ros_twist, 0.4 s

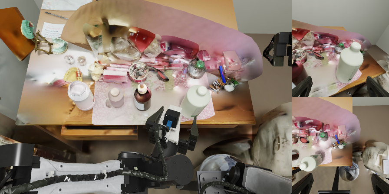R 270 -360 324, 48 -2 -87, -2 -100 1, 93. L 178 -131 161, 89 -39 -22, -37 -92 15, 89. Camera 1 -25 720, 38 -3 -92, -2 -100 3

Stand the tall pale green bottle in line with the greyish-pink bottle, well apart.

right_twist: {linear: {x: 0.000, y: 0.000, z: 0.000}, angular: {x: 0.00, y: 0.00, z: 0.00}}
right_gripper: {position: 0.093}
left_twist: {linear: {x: 0.004, y: -0.081, z: 0.046}, angular: {x: 0.12, y: 0.26, z: -0.25}}
left_gripper: {position: 0.093}
